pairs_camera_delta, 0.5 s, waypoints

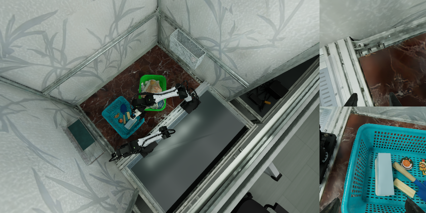R -201 91 1104, -49 70 53, -78 -62 10, 73. L -317 386 1096, -56 42 71, -39 -89 21, 35. Camera 1302, 0 -24 -97

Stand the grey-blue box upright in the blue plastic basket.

done
